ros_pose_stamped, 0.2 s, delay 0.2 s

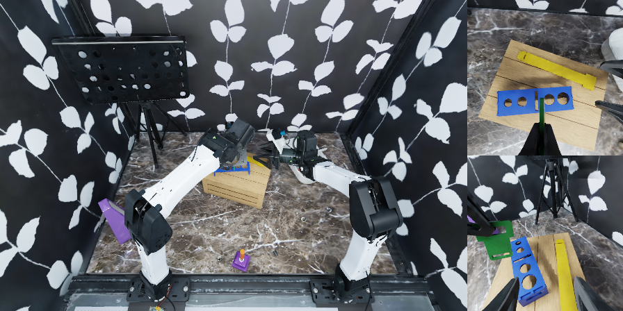R 432 -36 209, 29 93 -21, 94 -32 -15, 59. L 378 63 243, 56 -8 -82, 1 -99 11, 4. Camera -120 63 871, 63 0 -78, 1 -100 1
right_pose: {position: {x: 0.4316, y: -0.0359, z: 0.2087}, orientation: {x: -0.658, y: -0.413, z: -0.477, w: 0.410}}
right_gripper: {position: 0.0590}
left_pose: {position: {x: 0.3782, y: 0.0632, z: 0.2429}, orientation: {x: 0.955, y: 0.019, z: 0.293, w: 0.049}}
left_gripper: {position: 0.0036}

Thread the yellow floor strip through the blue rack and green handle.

right_pose: {position: {x: 0.4451, y: -0.0634, z: 0.1616}, orientation: {x: -0.720, y: -0.489, z: -0.400, w: 0.286}}
right_gripper: {position: 0.0599}
left_pose: {position: {x: 0.3968, y: 0.0648, z: 0.2182}, orientation: {x: 0.927, y: 0.030, z: 0.372, w: -0.022}}
left_gripper: {position: 0.0000}
